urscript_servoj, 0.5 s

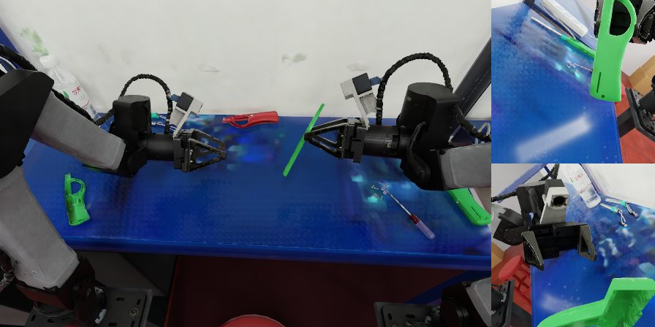R joints 13 87 31 38 -63 18, 294 -88 166, 22 97 -13, 80 -25 -54, 42. L joints -10 103 35 41 75 -9, 297 94 108, 6 -99 -12, -80 -12 59, 86. Camera -79 7 555, 61 6 -79, 6 -100 -3
servoj([0.2294, 1.5200, 0.5492, 0.6675, -1.1017, 0.3099]) # right
rq_move(139) # right
servoj([-0.1721, 1.8041, 0.6042, 0.7081, 1.3062, -0.1576]) # left
rq_move(21) # left

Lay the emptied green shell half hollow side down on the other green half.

servoj([0.3767, 1.7536, 0.5479, 1.2699, -1.1249, 0.6592]) # right
rq_move(153) # right
servoj([-0.3376, 1.8426, 0.5244, 1.3347, 1.2613, -0.6370]) # left
